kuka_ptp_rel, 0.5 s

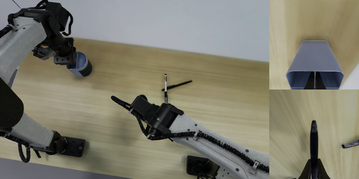R joints 62 97 63 -57 6 -12, 148 -71 62, 8 -8 -99, 96 -27 9, 12. L joints 1 107 84 -67 0 -100, 344 313 97, -1 0 -100, 98 19 -2, 2. Camera 100 15 701, 25 4 -97, 14 -99 0

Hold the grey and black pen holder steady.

R: PTP_REL {A1 -27.92, A2 4.93, A3 5.33, A4 -0.82, A5 -0.05, A6 -2.09}
R: GRIP(0.0)
L: PTP_REL {A1 0.00, A2 -0.12, A3 -0.18, A4 0.15, A5 0.00, A6 0.00}
L: GRIP(0.0)
